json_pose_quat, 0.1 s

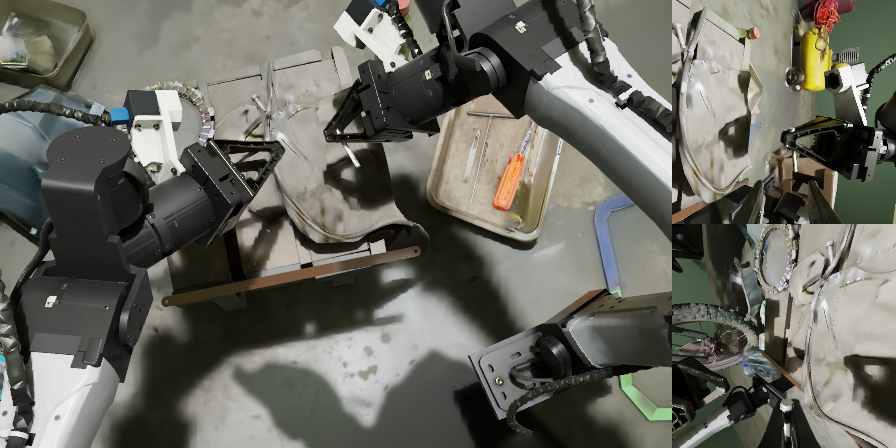R 302 -82 451, 17 74 -65, 0 -66 -75, 7. L 288 -2 483, 31 -84 -43, 0 -46 89, 33. Camera 61 18 1054, 24 -10 -97, -38 -92 0
{"right": {"position": [0.302, -0.082, 0.451], "rotation": [0.410, -0.908, 0.035, -0.078], "gripper": 0.007}, "left": {"position": [0.288, -0.002, 0.483], "rotation": [0.515, 0.843, 0.083, 0.136], "gripper": 0.033}}

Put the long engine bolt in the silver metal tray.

{"right": {"position": [0.314, -0.134, 0.463], "rotation": [0.361, -0.920, 0.049, -0.145], "gripper": 0.000}, "left": {"position": [0.259, 0.032, 0.483], "rotation": [0.489, 0.865, 0.084, 0.070], "gripper": 0.041}}
